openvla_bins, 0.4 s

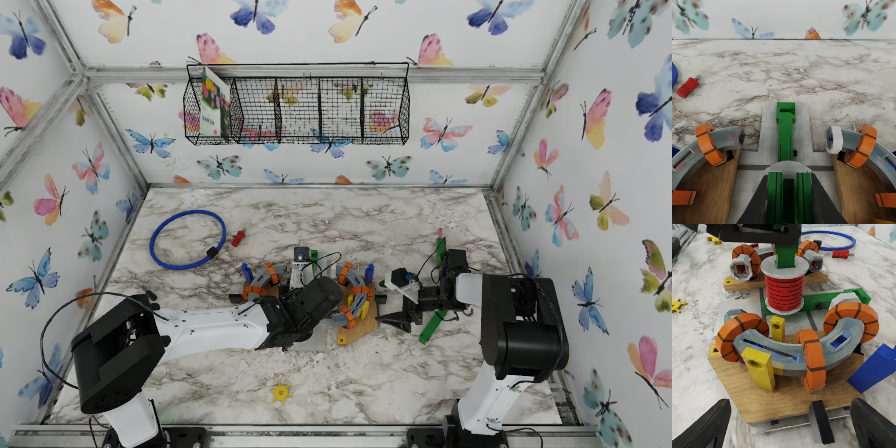R 113 185 892, -89 15 43, 17 -77 62, 90. L -69 128 864, 1 -35 94, 100 0 -1, 26. Camera 883, 0 -63 -78

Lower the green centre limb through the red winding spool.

128 128 128 128 128 128 246 128 129 130 128 128 128 0
